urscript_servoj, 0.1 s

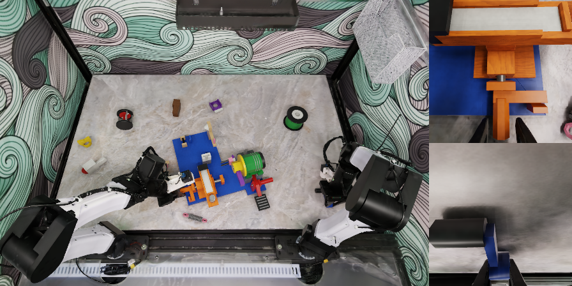R joints -28 96 46 -59 10 -27, 144 -411 19, -34 0 -94, 2 -100 0, 19. L joints -30 74 21 -7 24 36, 185 109 32, 18 -59 -78, -96 -28 -2, 30. Camera -90 0 890, 48 -1 -88, 0 -100 1
servoj([-0.4835, 1.6723, 0.8109, -1.0331, 0.1678, -0.4753]) # right
rq_move(203) # right
servoj([-0.5319, 1.2965, 0.3750, -0.1182, 0.4268, 0.6266]) # left
rq_move(173) # left

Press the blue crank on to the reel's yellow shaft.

servoj([-0.4779, 1.6359, 0.8437, -1.1229, 0.1672, -0.4734]) # right
rq_move(255) # right
servoj([-0.5083, 1.2458, 0.3868, -0.2327, 0.4493, 0.6618]) # left
rq_move(171) # left
